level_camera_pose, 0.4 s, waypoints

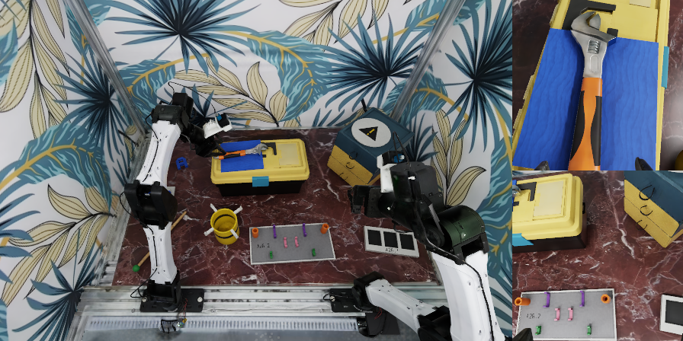R 268 603 332, -13 72 68, 99 14 4, 94. L -136 725 588, 65 74 14, 24 -2 -97, 51. Camera 974, -2 83 56, 100 2 0
R567651333487572568599514504094 L466681397565574514524498403051

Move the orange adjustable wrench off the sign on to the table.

L470685400569572509516498401050
